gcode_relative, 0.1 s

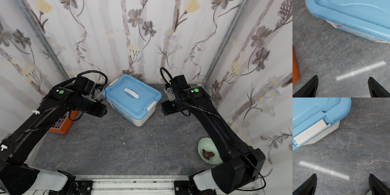R 333 -194 236, 40 13 -91, 32 -95 0, 84. L 324 187 236, 39 -14 -91, -34 -94 -1, 82. Camera -57 -60 803, 63 -1 -77, 0 -100 1

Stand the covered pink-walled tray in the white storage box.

M2
